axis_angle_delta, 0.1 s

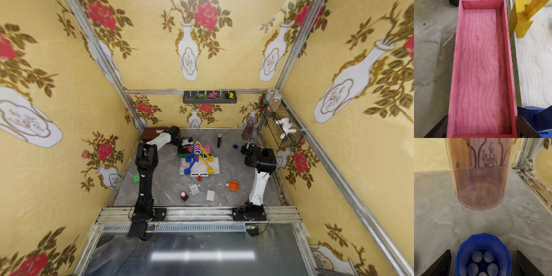R 504 -404 26, 89 -18 -42, -20 -98 0, 71. L 450 97 73, 3 -67 -75, -100 -2 -1, 69. Camera -134 -53 893, 65 0 -76, 0 -100 -1

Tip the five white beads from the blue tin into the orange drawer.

right position: 0.0 -0.2 0.0; rotation: -0.29 -0.46 0.84 0.2; gripper: 7.0
left position: -0.6 3.3 3.8; rotation: -0.72 -0.32 0.62 1.5; gripper: 2.9
